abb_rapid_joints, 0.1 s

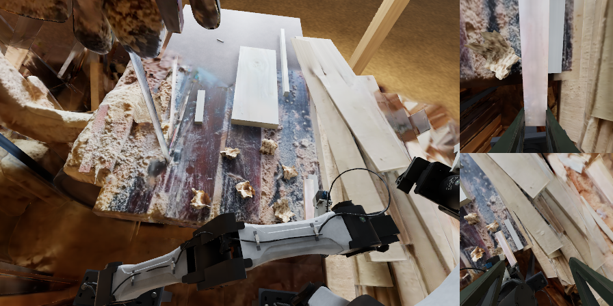R joints -42 77 97 -83 -6 -12, 219 -404 308, 41 -22 -88, -48 -88 -1, 92. L joints -75 144 139 -78 -13 -71, 170 -256 80, 24 -6 -97, -6 -100 5, 28. Camera -2 -1 700, 56 -1 -83, 9 -99 7
T_ROB_R: MoveAbsJ [-42.2,77.0,97.2,-83.2,-6.3,-11.6], vmax, fine, tool0;
T_ROB_R: g_MoveTo 92.2;
T_ROB_L: MoveAbsJ [-74.7,144.4,139.5,-77.8,-12.6,-70.8], vmax, fine, tool0;
T_ROB_L: g_MoveTo 28.3;

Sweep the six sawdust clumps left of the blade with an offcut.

T_ROB_L: MoveAbsJ [-74.3,143.5,138.3,-76.8,-13.7,-69.8], vmax, fine, tool0;
T_ROB_L: g_MoveTo 0.0;
